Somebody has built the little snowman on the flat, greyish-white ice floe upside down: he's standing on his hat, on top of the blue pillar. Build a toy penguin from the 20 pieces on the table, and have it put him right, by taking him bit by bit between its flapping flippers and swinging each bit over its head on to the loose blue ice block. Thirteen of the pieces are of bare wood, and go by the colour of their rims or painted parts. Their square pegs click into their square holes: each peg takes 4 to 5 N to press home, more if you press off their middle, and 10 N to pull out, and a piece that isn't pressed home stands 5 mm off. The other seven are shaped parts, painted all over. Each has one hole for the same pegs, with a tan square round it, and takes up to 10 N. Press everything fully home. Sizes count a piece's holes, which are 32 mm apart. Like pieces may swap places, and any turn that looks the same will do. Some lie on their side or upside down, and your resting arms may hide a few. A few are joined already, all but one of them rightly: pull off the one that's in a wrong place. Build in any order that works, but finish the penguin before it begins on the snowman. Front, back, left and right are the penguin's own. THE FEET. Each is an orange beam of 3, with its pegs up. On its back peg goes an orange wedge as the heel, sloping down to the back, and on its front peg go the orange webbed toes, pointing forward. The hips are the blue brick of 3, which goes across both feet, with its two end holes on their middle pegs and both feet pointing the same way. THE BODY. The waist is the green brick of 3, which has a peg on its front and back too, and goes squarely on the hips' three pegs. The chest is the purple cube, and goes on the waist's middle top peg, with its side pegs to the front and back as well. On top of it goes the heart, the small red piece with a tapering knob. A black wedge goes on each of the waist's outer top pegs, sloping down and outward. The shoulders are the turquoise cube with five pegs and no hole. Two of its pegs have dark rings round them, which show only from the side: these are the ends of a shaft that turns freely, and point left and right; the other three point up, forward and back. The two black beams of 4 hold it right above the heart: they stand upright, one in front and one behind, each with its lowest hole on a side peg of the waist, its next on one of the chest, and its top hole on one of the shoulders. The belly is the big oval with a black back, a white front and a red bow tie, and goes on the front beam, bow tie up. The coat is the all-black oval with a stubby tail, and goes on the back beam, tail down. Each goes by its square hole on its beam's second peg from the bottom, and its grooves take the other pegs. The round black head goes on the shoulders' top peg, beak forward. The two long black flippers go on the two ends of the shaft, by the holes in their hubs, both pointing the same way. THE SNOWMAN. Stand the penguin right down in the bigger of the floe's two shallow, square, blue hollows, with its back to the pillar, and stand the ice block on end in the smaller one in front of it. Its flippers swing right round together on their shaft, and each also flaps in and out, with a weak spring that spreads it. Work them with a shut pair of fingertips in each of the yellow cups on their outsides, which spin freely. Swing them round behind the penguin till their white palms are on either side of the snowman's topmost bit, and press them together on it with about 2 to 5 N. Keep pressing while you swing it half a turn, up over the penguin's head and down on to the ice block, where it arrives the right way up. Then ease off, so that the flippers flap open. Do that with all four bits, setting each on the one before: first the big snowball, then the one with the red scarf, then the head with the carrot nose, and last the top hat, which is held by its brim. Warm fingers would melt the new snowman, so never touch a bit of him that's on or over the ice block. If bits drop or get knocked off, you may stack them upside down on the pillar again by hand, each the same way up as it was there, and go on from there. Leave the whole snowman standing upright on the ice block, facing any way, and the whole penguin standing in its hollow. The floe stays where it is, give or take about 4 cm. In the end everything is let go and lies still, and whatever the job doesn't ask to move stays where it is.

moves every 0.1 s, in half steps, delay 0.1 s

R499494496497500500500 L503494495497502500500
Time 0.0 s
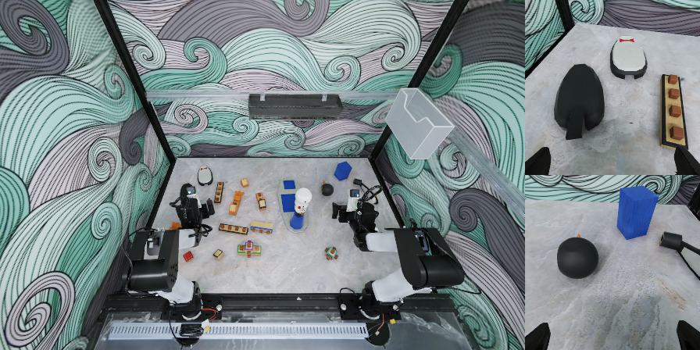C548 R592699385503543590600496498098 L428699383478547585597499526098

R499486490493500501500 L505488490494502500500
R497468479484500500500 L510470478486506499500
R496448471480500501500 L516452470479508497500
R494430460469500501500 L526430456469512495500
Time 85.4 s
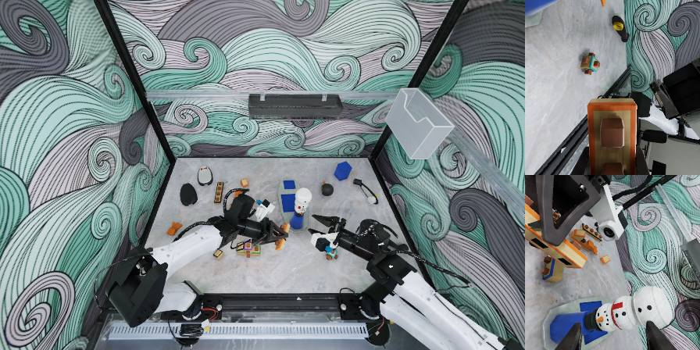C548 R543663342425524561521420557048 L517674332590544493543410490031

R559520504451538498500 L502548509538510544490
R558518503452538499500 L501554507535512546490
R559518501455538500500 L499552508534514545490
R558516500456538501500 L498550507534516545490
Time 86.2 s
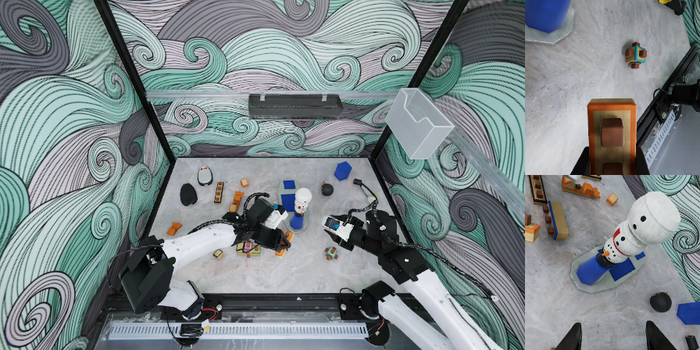C548 R559668344450554568546450574048 L519685330567574500566441453031

R556514497459540501500 L494542508529524543490
R554514495459540501500 L492542507529526543490
R554514495460540503500 L492540507528526545490
R554512495460542503500 L492538507527528543490
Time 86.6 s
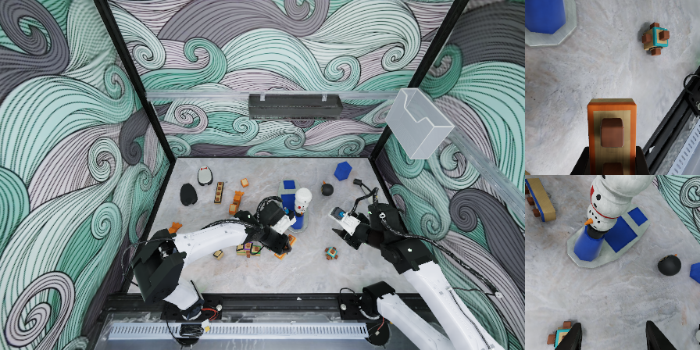C548 R566670344461566565559464572048 L520689330554584502567458438031

R553512494462542501500 L492538507527528543490
R553510494463542503500 L490538506527530543490
R554510493464542502500 L490538506524530543490
R554510493464542502500 L488538508521526540490
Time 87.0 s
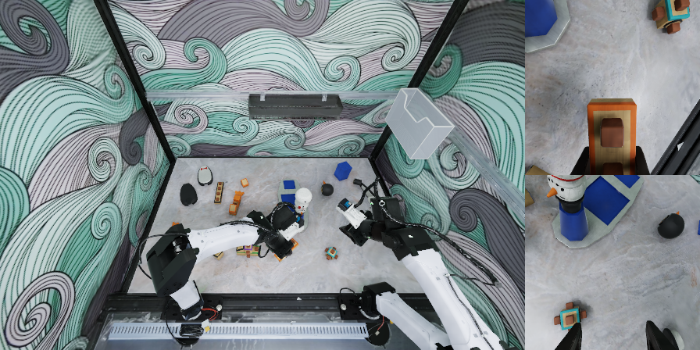C548 R576672345475579557576480562048 L521695329538592506560481422031

R552508492464542502500 L488540508519522534490
R552508492464542502500 L487550506515514527490
R550506491466540500500 L488554508510508521490
R536504490475530498500 L491546508506502513490
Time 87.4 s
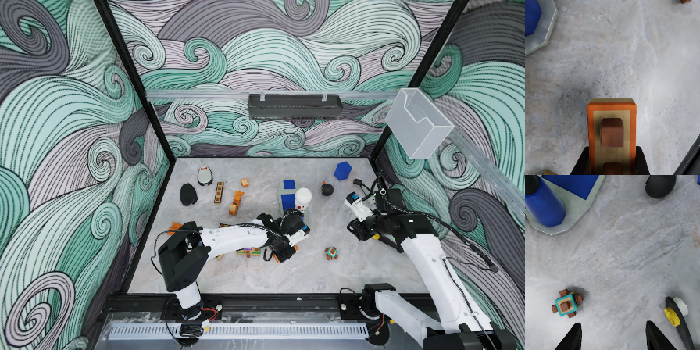C548 R584674346485588546588491546048 L521700328527596510551494414031

R532502488477526498500 L491544508504500510490
R532500488479526500500 L495538507504500507490
R533498492479526500500 L497536508504498507490
R525498492483520499500 L495532507502498509490
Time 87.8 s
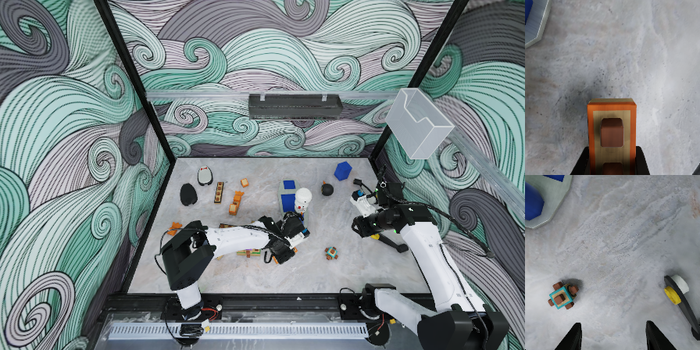C548 R589676346491593536594496534048 L520704329525596511550496414031

R518498490486516499500 L494526505502498509490
R518496490487514498500 L495520504501498507490
R522496492487516498500 L494518505501498507490
R520498493487516498500 L493520504501498507490
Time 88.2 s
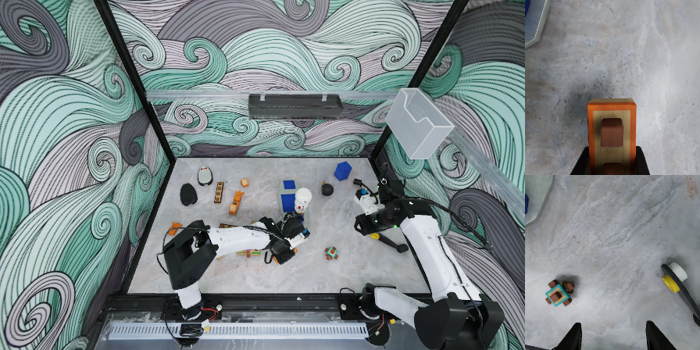C548 R592677346494595531596498526048 L521705329525596511550497413031

R519498491487514498500 L493520504501498507490
R518496493487512498500 L491520502501498507490
R513494494490508498500 L491518502499496508490
R508494493493506498500 L491518502499496508490
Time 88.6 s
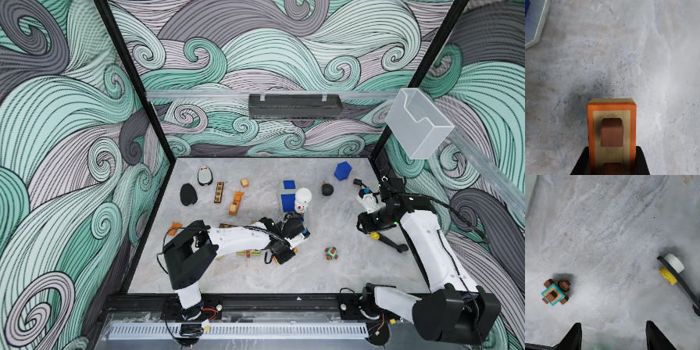C548 R594677346496596527598499520048 L521705329525596511550497413031

R503494492 L493518504499496508490
R503492492 L491518502499496508490
R505492493 L491518502499496508490
R503492495 L491518502499496508490
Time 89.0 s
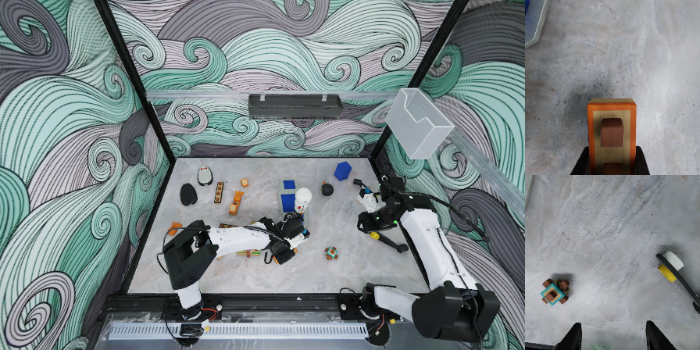C548 R594677346496597525598499518048 L521705329525596511550497413031

R503492495 L493518504499496508490
R503492495 L491518502499496508490
R503494495 L494514502501498507490
R503494495 L494508502502498506490
R503494495 L494508502501498504490
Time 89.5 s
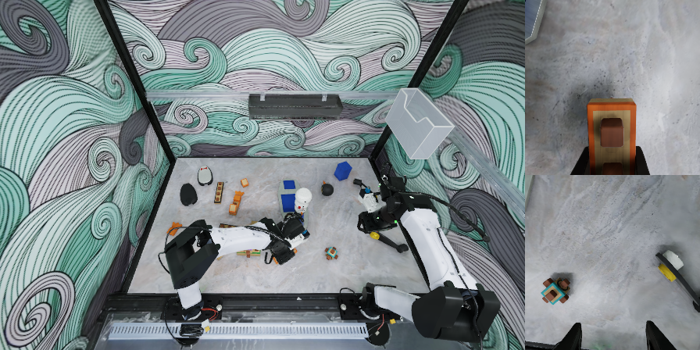C548 R594677346496597525598499518048 L520706329524596511550498413031

R503496495 L494508502500498506490
R502496496 L496508501
R502496496 L496508501
R502496496 L496508501
R502496496 L496508501
R502496496 L496508501
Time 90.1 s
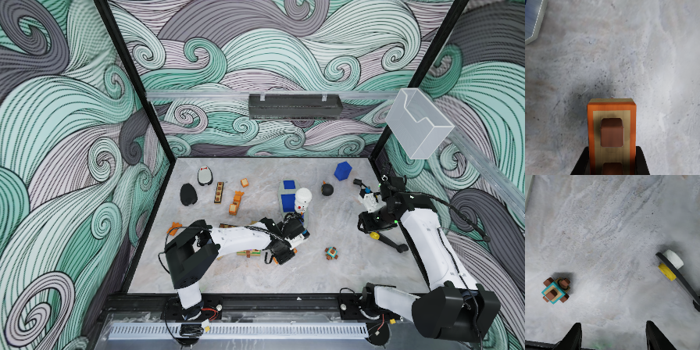C548 R594677345496597525598499518048 L520706329524596511550498413031

R502496496 L496506501
L497502503
hold
L501498502
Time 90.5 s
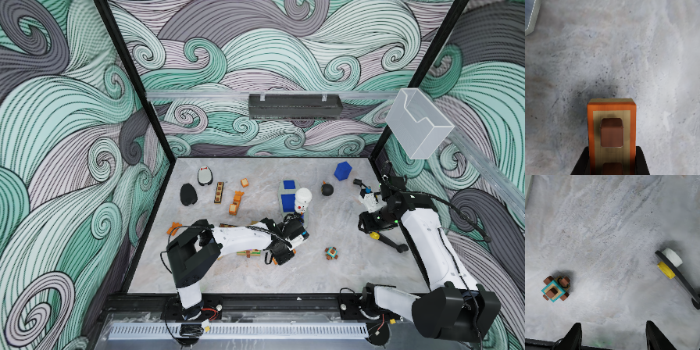C548 R594677345497597524598499518048 L519708329522597511550499413031

L503498503
L504498502
L504496502
L504496502
L504496502
L503496500
L503496500
L501504502
L501510502
L501518502
L501524502
L500522500
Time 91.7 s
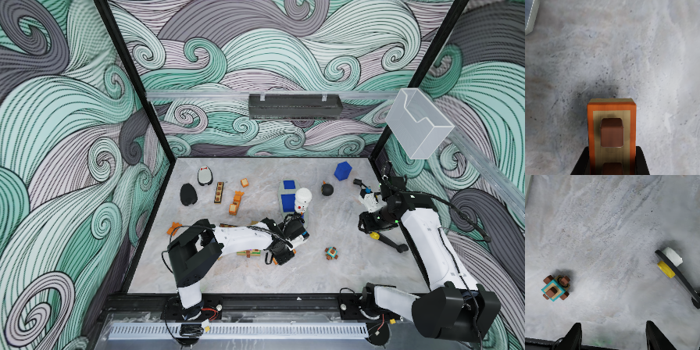C548 R595676345497597524598499518048 L520709329521597511550499413031

L499524498
L499524498
L500524500
L499526498498498501490
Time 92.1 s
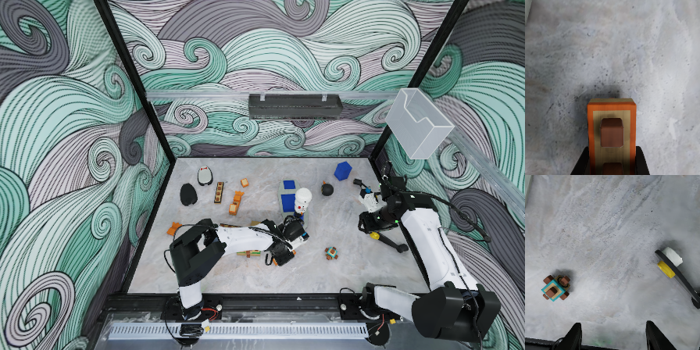C548 R595676345497597524598499518048 L520711329521597511550499413031

L499524498
L499520498
L499514498
L499510498
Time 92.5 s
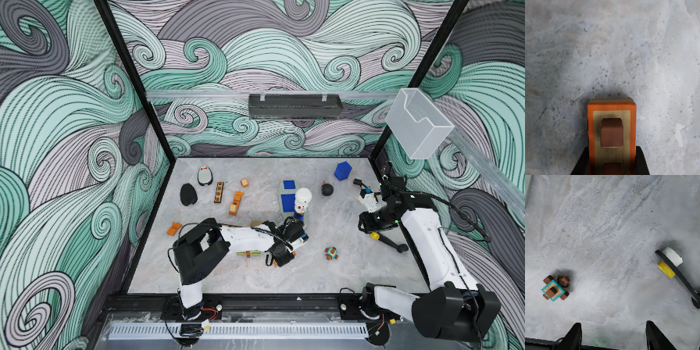C548 R595676345497597524598499518048 L520713329520597511550499413031

L497510497
L497510497
L495510497
L495510497
L495510497
L496510498
L497510497
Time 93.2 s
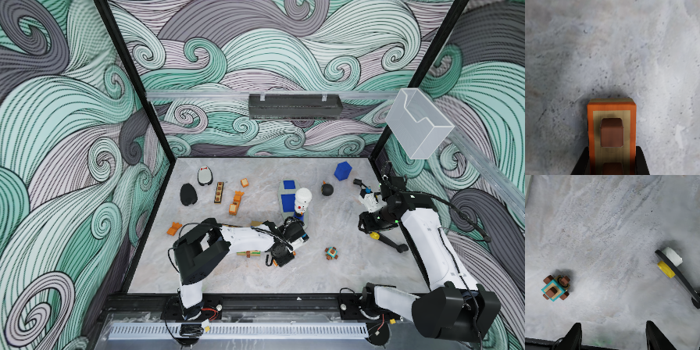C548 R595676345497597524598499518048 L520714329521597511550499413031

L497508497
L499506498
L499506498
L499506498
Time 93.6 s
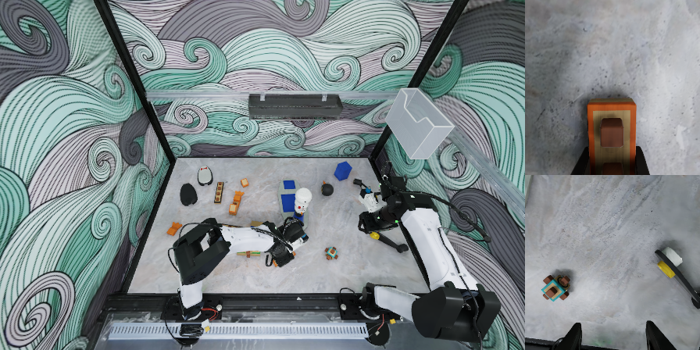C548 R595676345497597524598499518048 L520714329521597511550499414031

L499506498
L497506497
L499506498
L496506498
L496506498
L496506498
R500502506501502502500 L496506498500500500518
R498502510501506504500 L496506498500500500518
R497506521502516509500 L496506498500500500516
R495508531505524512500 L493506495
R491508545506534516505 L493506495
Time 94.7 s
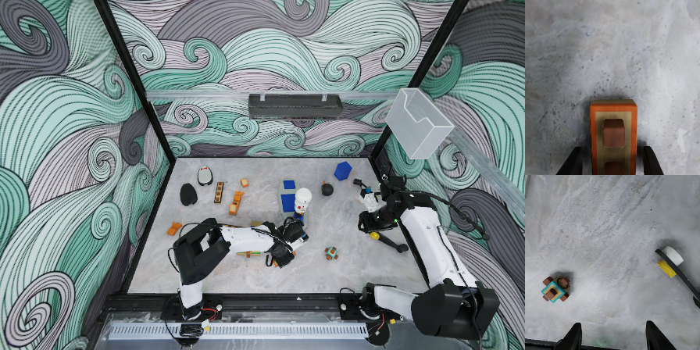C548 R595677345497597523599500516048 L520714330521597512551499414047

R487508556508542522505 L493506495
R484510561508548528505 L495506494
R483508565509550529500 L495506494
R483506565509552529500 L495506494
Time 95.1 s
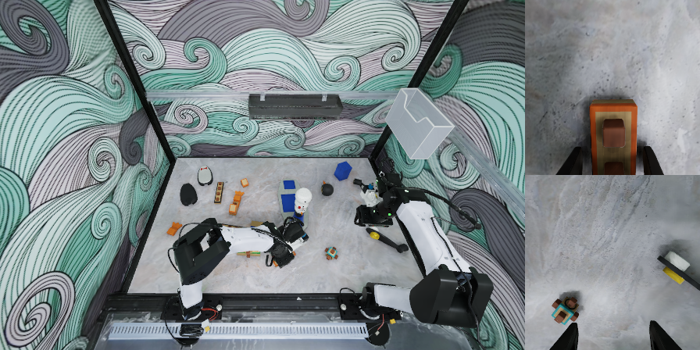C548 R594680352494597524600507495054 L520714330522597512551499414047

R482506568509552532500 L493506495
R482506568509552532506 L493506495
R482506568508552533506 L493506495
R482504568508552533506 L493506495
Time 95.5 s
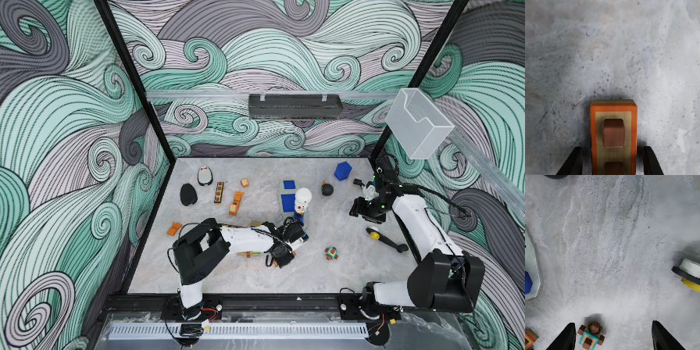C548 R593683360489596527594519471059 L520714330522597512551499414047

R484504570508550533500 L493506495
R484504570505550533500 L493506495
R484506570505550533500 L493506495
R484504570505550533506 L493506495
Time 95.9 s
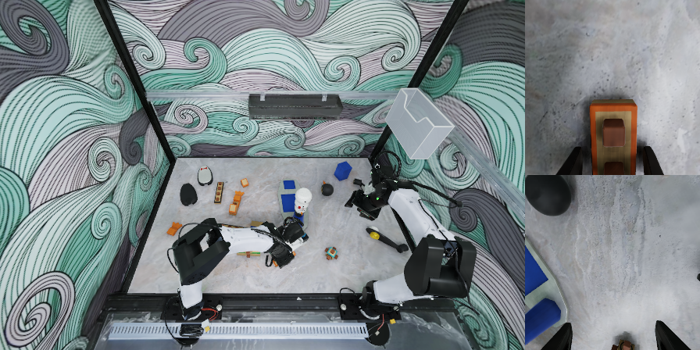C548 R591685367484594530583529452063 L520714330522597512551499414047

R482506568503550534506 L493506495
R482504568503548534505 L493506495
R482504568502548536500 L493506495
R482506568500548537500 L493506495
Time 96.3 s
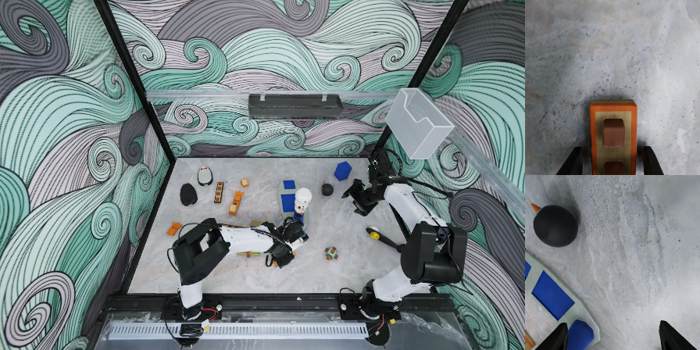C548 R590687376480592533564538433070 L520714330522597512551499414047

R482506568500548537500 L493506495
R482506568499548535506 L493506495
R484506567497546537506 L493506495
R484504567497546537506 L493506495
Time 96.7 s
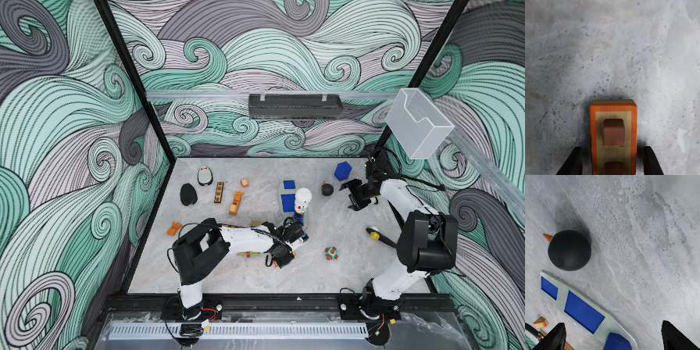C548 R588690386474589537537545419074 L520714330522597512551499414047

R484506567496546538500 L493506495
R483508565496544538500 L493506495
R483508565494544539500 L493506495
R483508563495542536500 L493506495
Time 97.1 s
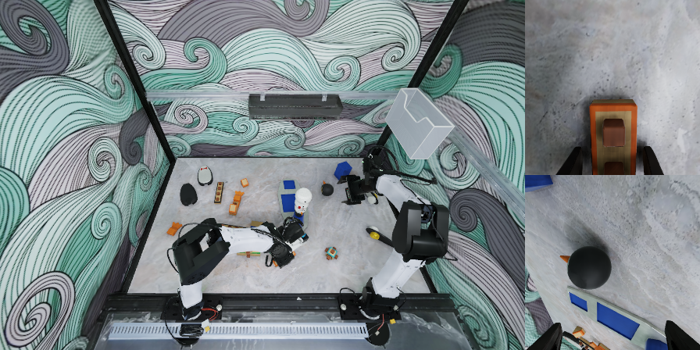C548 R587692394469587540514545412079 L520714330522597512551499414047

R484508558495538536500 L493506495
R487504543497528527500 L493506495
R485508534499518520500 L493506495
R485512526500512513500 L493506495
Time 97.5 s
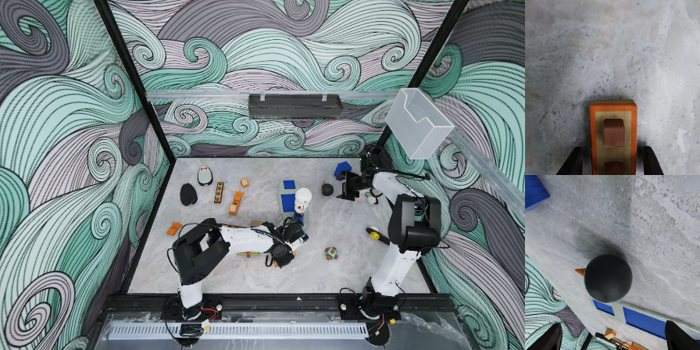C548 R585694402465583542490542410079 L520714330522597512551499414047

R484514524502508511500 L495506497
R486516523501506510500 L493506495
R486512517502504509500 L493506495
R485512516502502506500 L493506495
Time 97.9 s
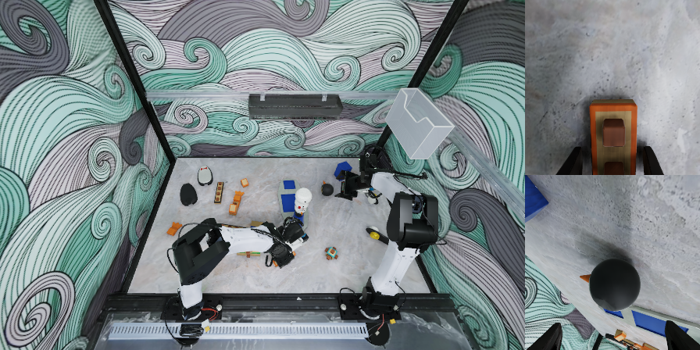C548 R585696404464582544483540410079 L520714330522597512551499414047

R483512514 L493506495
R481518514 L493506495
R481520511 L493506495
R481518509 L495506497
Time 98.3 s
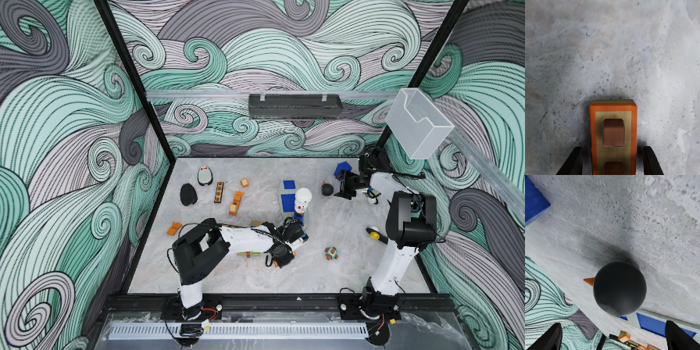C548 R585697406464582545481541411079 L520714330522597512551499414047

R484512506 L493506495
R485508505 L493506495
R486508502 L493506495
R486510502 L493506495
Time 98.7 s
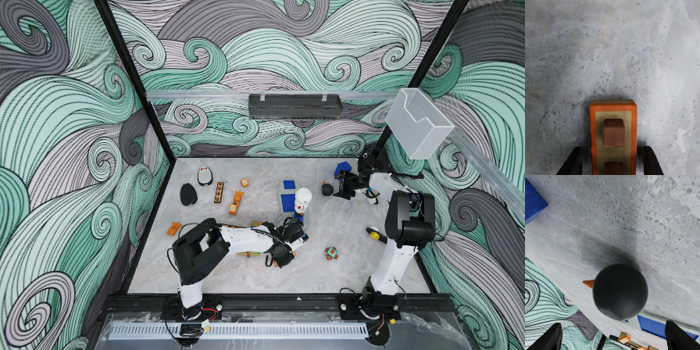C548 R584698407464581545480541411079 L520714330522597512551499414047

R486508502 L493506495
R486508502 L493506495
R486510502 L493506495
R486510502 L493506495
R486510502 L493506495
R486510502 L493506495
R486510502 L495506497
R487510500 L493506495
R490508498 L493506495
R495506497 L493506495
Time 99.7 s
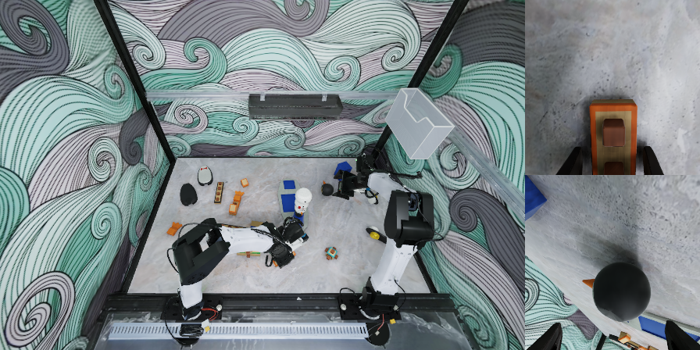C548 R583698408463581546481542411079 L520714330522597512551499414047

R496504495 L495506497
R498506494 L493506495
R498506494 L493506495
R499506493 L493506495
R499506493 L493506495
R499506493 L493506495
R499506493 L493506495
R499506493 L493506495
R499504496 L493506495
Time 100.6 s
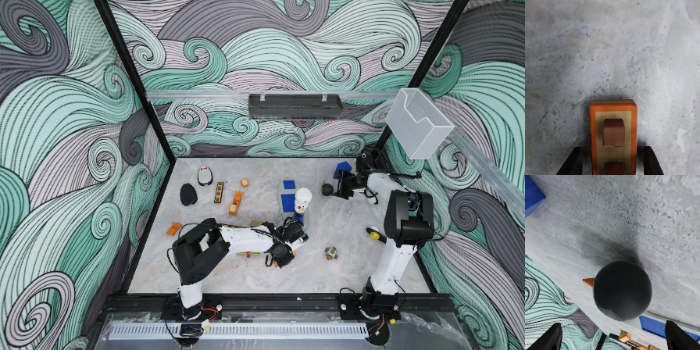C548 R583698408463581546481542411079 L520714330522597512551499414047

L493506495
L493506495
L493506495
R496510501 L493506495
R491518505 L493506495
R485530510 L493506495
R483536514 L493506495
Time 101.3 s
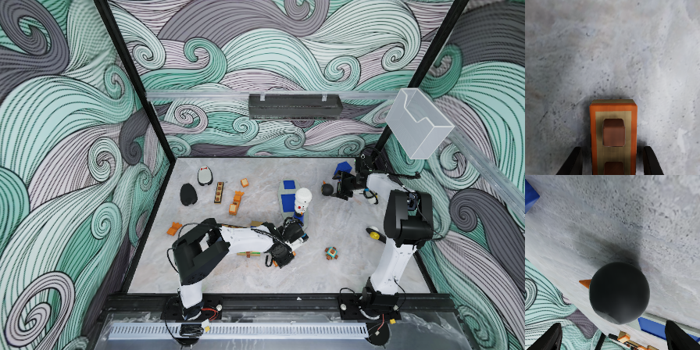C548 R582699408462581545481541411079 L520714330522597512551499414047

R486532515 L495506497
R492526515 L495506497
R496520514 L495506497
R498518513 L493506495
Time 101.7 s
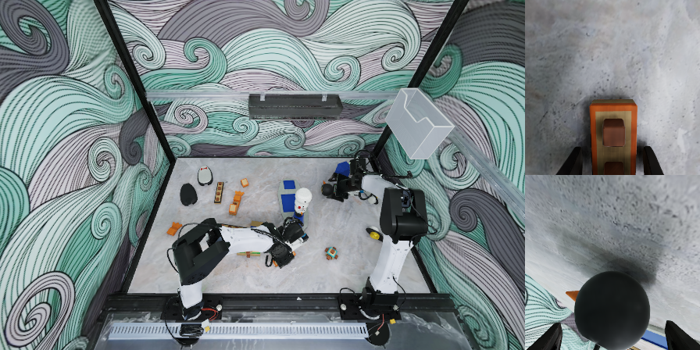C548 R579705409461581544481540410079 L520714330522597512551499414047

R499516511 L495506497
R501518510 L495506497
R501518510 L493506495
R499518511 L493506495
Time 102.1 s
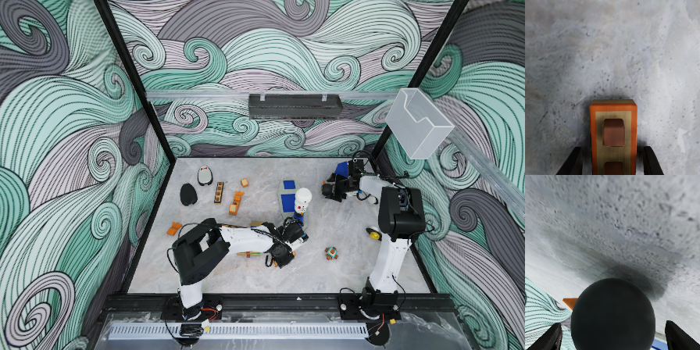C548 R578707410461580545481540410079 L520714330522597512551499414047

R501514510 L495506497
R502508506 L493506495
R505504506 L495506497
R505500506 L495506497
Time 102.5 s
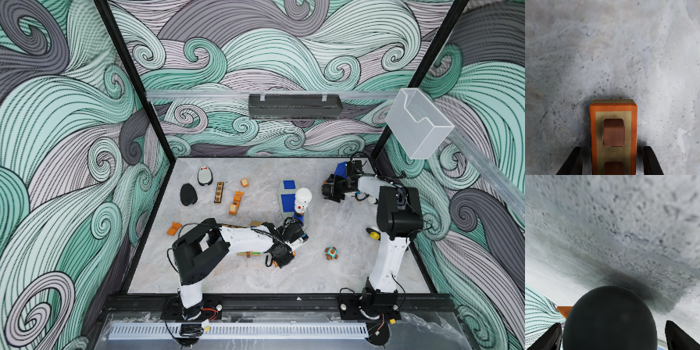C548 R577709411460580544481540410079 L520714330522597512551499414047

R507502505 L495506497
R505502503 L495506497
R505502503 L495506497
R505502503 L495506497
R505502503 L495506497
R505502503 L495506497
R505502503 L495504497
R504502502 L495506497
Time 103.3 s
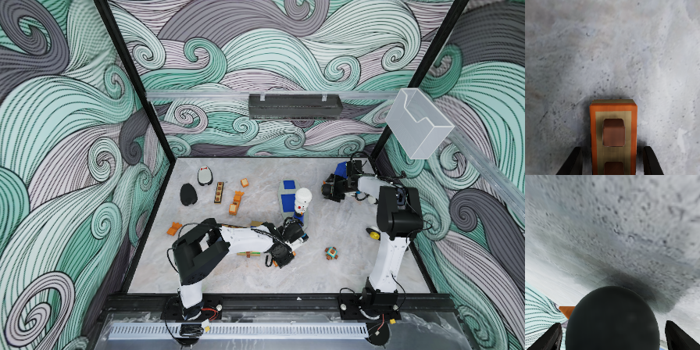C548 R577709411461580545481541411079 L520714330522597512551499414047

L495506497
L495504497
L495506497
L495504497
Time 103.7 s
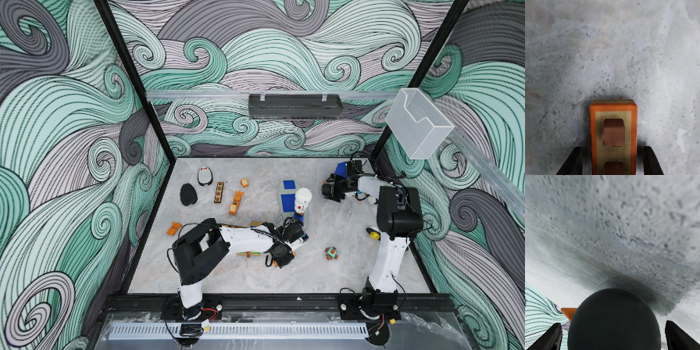C548 R578709411462581545481541411079 L520714330522597512551499414047

R500500500500500500460 L495504497
R500500500500500500460 L495504497
R500502500500500500460 L495504497
R500502497498500501460 L495504497
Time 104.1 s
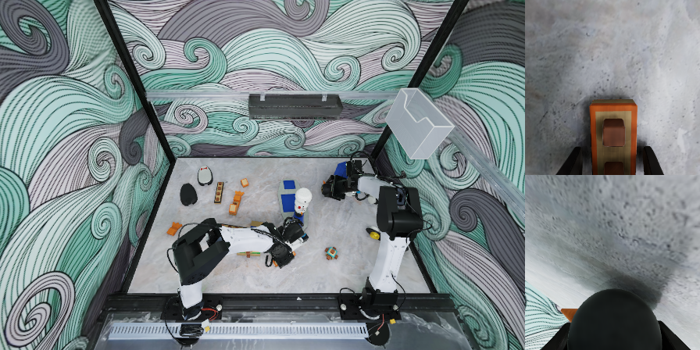C548 R578709412462581546481541411063 L520714330522597512551499414047

R499502498498500501460 L495504497
R499490498 L495504497
R499478498 L495504497
R502462499 L495504497
R502446499502498499490 L495504497
R506438498507496496490 L495504497
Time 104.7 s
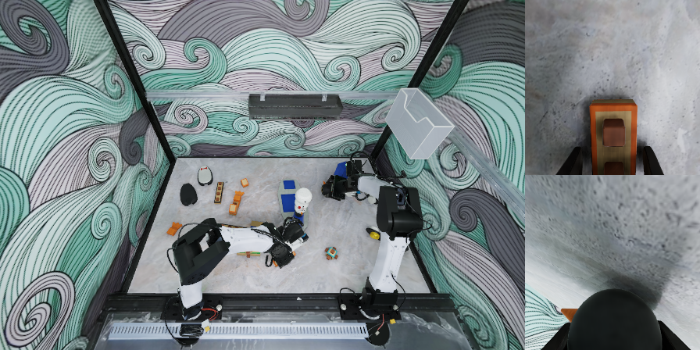C548 R578709411462581544481540410063 L520714330522597512551499414047

R510434499513494491490 L495504497
R519434497524486482490 L495504497
R526438496533480474490 L495504497
R532450491538476467490 L495504497
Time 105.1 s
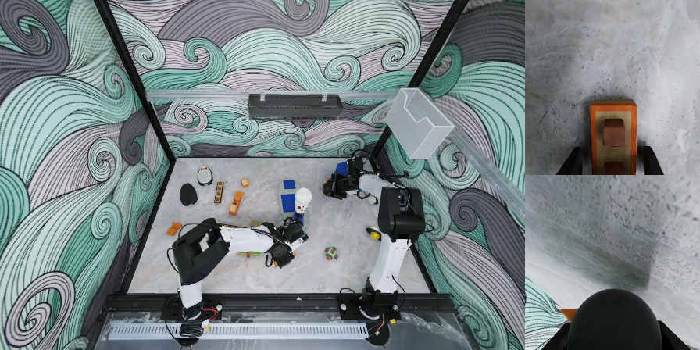C548 R579706410464582545485543411063 L520714330522597512551499414047

R537454494541474465490 L495504497
R540454500544474462490 L495504497
R543448507547474459490 L495504497
R546444510548474458490 L495504497
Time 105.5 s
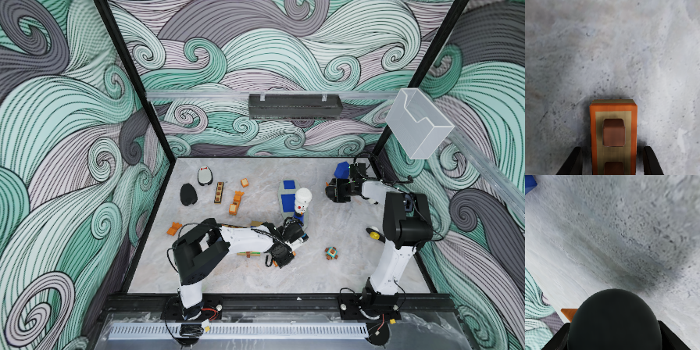C548 R582706405470581551503554416063 L520714330522597512551499414047

R546442513549474455490 L495504497
R545442512547476454490 L495504497
R545442512547476454490 L495504497
R546442510546478452490 L495504497
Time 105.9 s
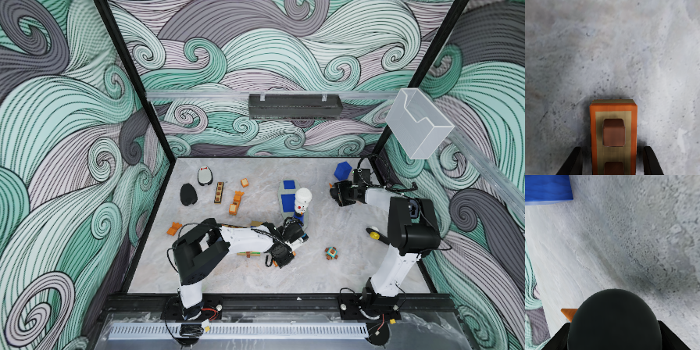C548 R586705404476578558521563425063 L520714330522597512551499414047

R547440512545478451490 L495504497
R547440512543480449490 L495504497
R547438512543480449490 L495504497
R548438509542482448490 L495504497
